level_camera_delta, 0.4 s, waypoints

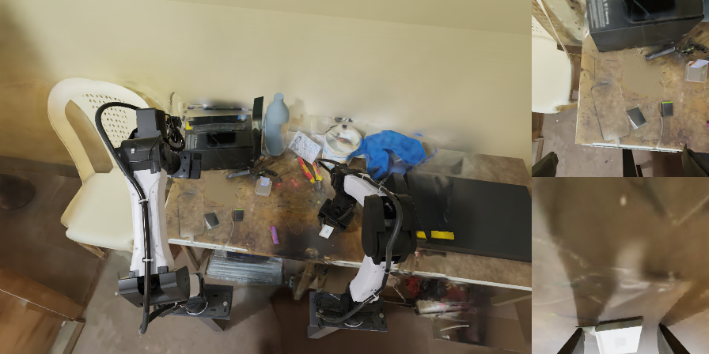R 237 956 400, -10 98 -19, 83 -2 -55, 51. L -214 667 446, 3 88 48, 100 -1 -5, 92. Camera 970, 2 85 53, 100 -2 0

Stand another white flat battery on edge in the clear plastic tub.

R499500501500500501486 L500500500
